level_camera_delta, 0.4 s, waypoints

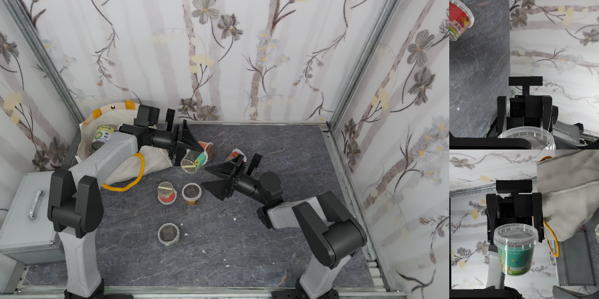R -43 668 424, -89 -13 43, -18 98 -8, 74. L -72 658 493, 97 26 -3, 26 -97 3, 66. Camera 895, 1 78 62, 100 -2 0

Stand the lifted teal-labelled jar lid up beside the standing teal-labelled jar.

R502494501500501501500 L500497500501500500459
